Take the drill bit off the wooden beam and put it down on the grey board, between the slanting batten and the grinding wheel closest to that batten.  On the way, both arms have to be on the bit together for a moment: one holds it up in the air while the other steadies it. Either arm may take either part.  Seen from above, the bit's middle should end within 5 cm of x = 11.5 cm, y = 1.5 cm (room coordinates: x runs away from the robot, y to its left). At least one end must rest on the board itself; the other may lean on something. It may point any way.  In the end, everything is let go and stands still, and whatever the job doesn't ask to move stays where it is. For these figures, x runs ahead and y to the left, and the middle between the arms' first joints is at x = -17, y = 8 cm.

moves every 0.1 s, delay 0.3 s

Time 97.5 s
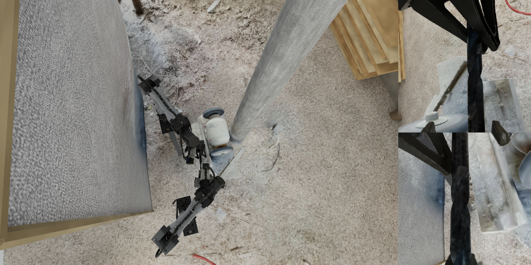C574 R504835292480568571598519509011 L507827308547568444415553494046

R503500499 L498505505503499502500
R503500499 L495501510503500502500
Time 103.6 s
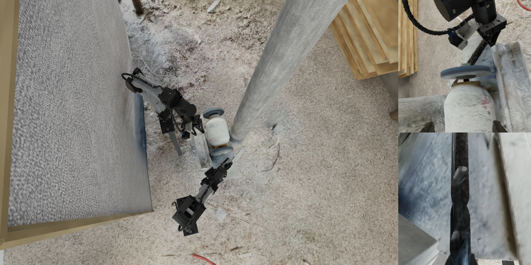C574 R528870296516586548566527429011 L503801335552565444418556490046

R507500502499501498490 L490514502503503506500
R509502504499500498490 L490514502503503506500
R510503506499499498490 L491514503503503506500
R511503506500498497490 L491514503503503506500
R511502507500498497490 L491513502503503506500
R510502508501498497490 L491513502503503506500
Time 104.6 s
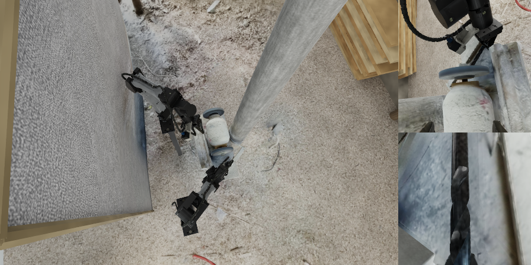C574 R530872298516587547567525431011 L503802335551566444417555490046

R505506501 L492512502503502505500
R504507500 L493512503503502505500
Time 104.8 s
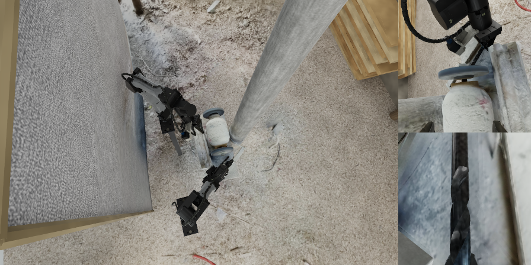C574 R530873298516587547568525431011 L503802335550566444417555491046

R503510498 L493512503503502505500
R500500500500500500490 L494511502503502505500
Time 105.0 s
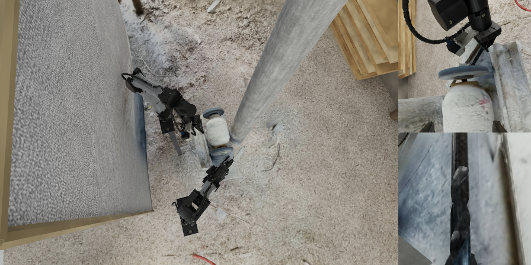C574 R531873299516586548568525432011 L503802335550566444417555491046

R500500500 L494510501502502504500
L494509501502502504500
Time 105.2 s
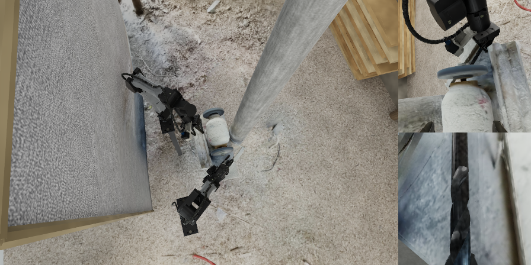C574 R531873300517585550569526432011 L502802335550567444417555491046

R500501498 L495509500502502504500
R500501498 L495509500502502504500
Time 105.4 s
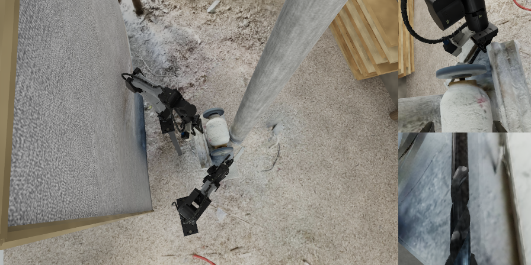C574 R532873301517585550569526432011 L502803335550567445417555491046

R500501498499501500514 L495509500502502504500
R500501498499501500513 L495508501502502504500
R501501497499501500512 L495508501502502504500
R501502495 L496508500501502503500
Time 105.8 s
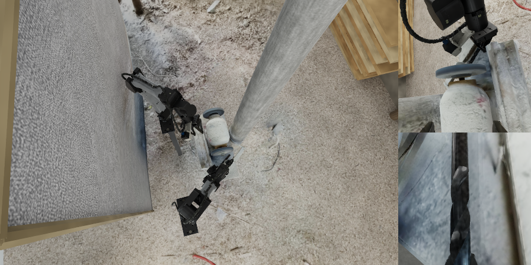C574 R532873301517585550569526432011 L502803335550567445417555491046

R501502495 L496506500501501503500
R501502495 L497506500
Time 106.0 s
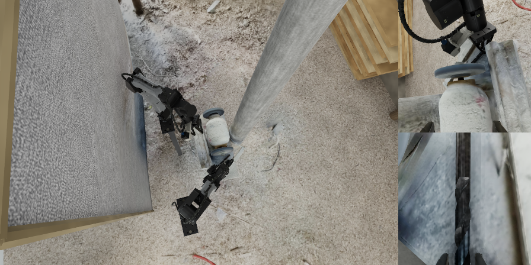C574 R532872301517584551569527433023 L502803335549568445416554492046

R501498493 L497506500
R501494492 L497506501
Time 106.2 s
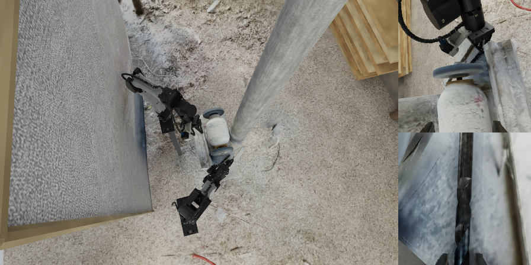C574 R532872301517584551569527433023 L501803335548568445416553492046

R501484488 L497506501
R500476486 L497506501
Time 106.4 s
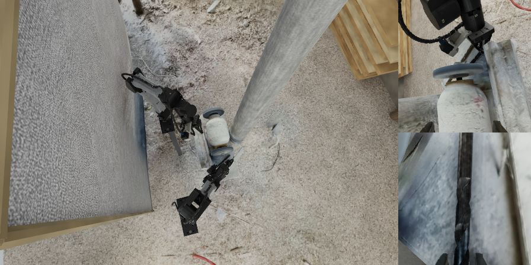C574 R532872301517584551569527433023 L501803335548568445416553492046

R499465480 L497506501
R498459476497500501500 L497506500
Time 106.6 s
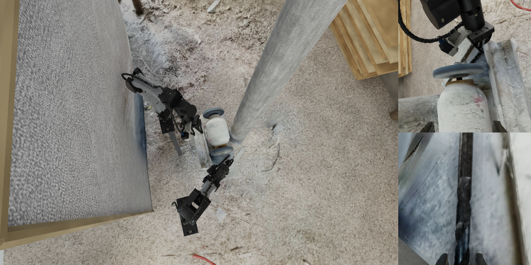C574 R531871301517584551569527433023 L501803335548568445416553492046

R495457471496500503500 L497506500
R492459469494499504500 L497506500
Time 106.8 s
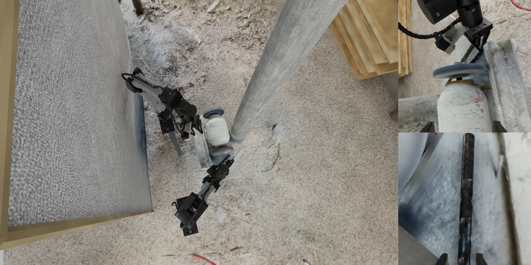C574 R532865300519583553569527433023 L501803335548568445416553492046

R489469470493499505500 L498506501
R486478472493499506500 L498506501
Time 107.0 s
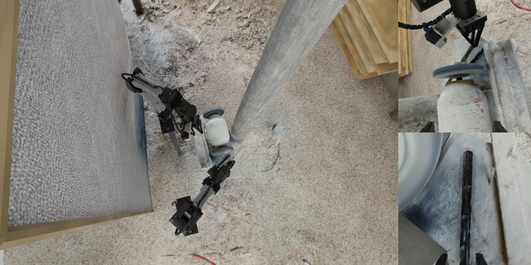C574 R533855298521581554569527433023 L501803335548568445416553492046

R486493477493499506500 L498506501
R489501483493499505500 L497505500
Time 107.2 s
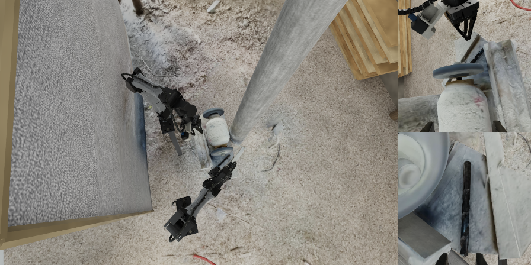C574 R534847295522581555569526433023 L501803335548568445416553492046

R492505489494499504500 L498505500
R495503492496499503500 L498505500
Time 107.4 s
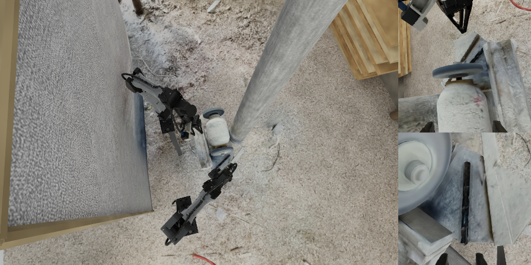C574 R532844292521582554569526433023 L501803335548568445416553492046

R497502494497500502500 L498505500
R498501495 L498505500
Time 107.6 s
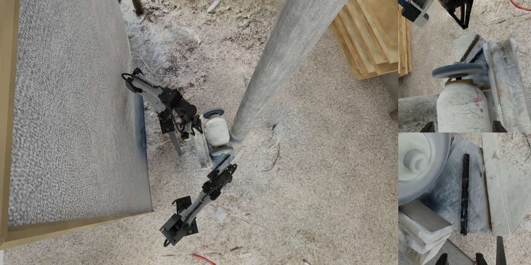C574 R531845291519584552569526433023 L501803335548568445416553492046

R499501495 L498505500
R499501495 L498505500
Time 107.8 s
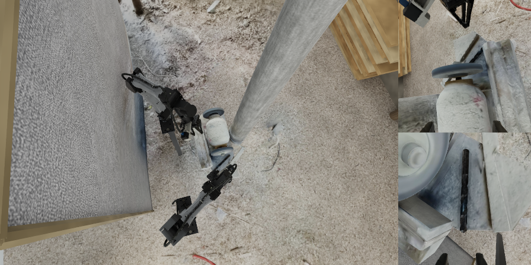C574 R531845290518584551569526433023 L501804335548568445416553492046

R499501496 L498505500
R499501496 L498505500
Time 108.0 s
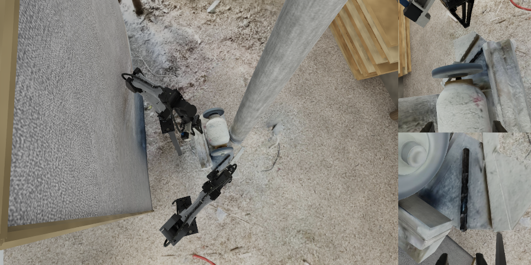C574 R531845290518584551569526433023 L501804335548568445416553493046

R499501496 L498505500
R499501496 L498504500
R499501496 L499503501
R500501496 L499503501
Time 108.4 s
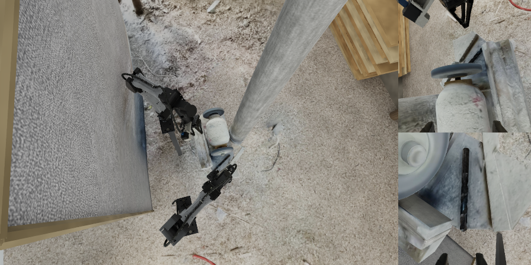C574 R531845290518584551569526433023 L501804335547569445415552493046

R500501496 L499503500
R500501497 L500502500
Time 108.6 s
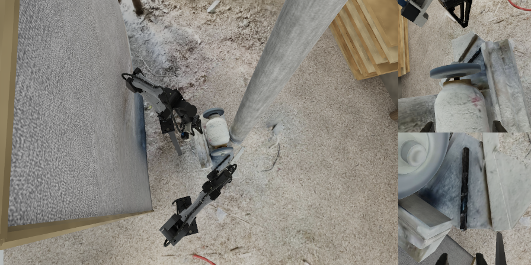C574 R530845290518584551569526433023 L501804335547569445415552493046

R500501498 L500502501
L500502501
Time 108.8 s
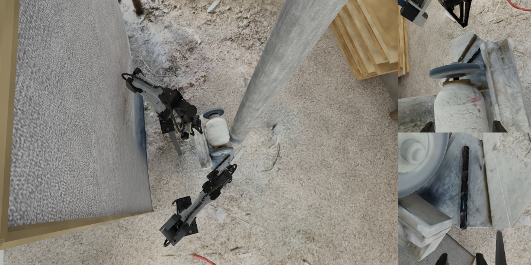C574 R530845290517585550569526432023 L501804335547569445415552493046

L499502501
hold
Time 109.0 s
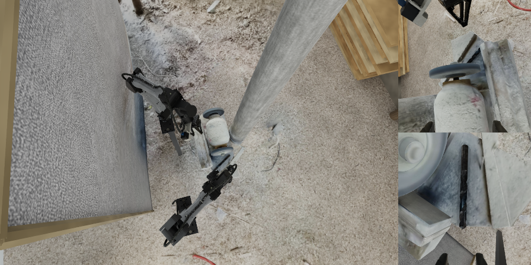C574 R530845289517585550569526432023 L501804335547569445415552493046

hold
hold
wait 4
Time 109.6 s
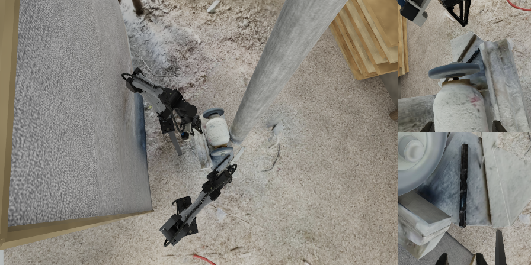C574 R530845289517585550569526432023 L501805335546569445415552493046

hold
hold
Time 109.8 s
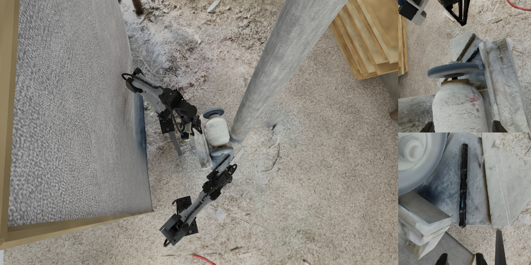C574 R530845289517585550569526432023 L501805335546570445414551493046

hold
hold
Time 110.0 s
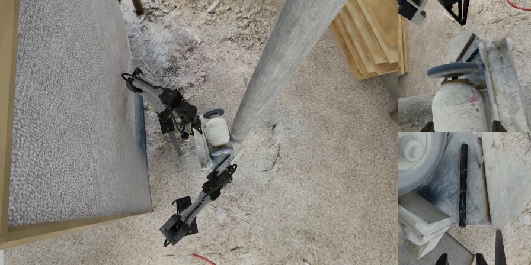C574 R530845289517585550569526432023 L501805335546570445414551493046

hold
hold
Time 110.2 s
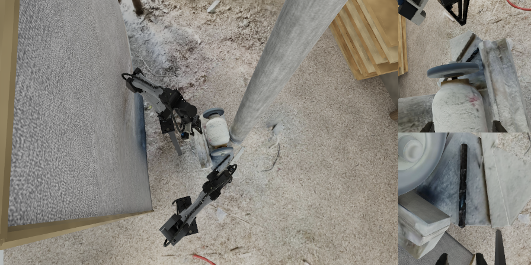C574 R530845289517585550569526432023 L501805335546570445414551493046

hold
hold
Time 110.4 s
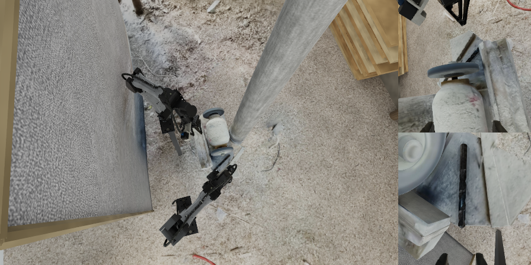C574 R530845289517585549569526432023 L501805335546570445415551493046

hold
hold
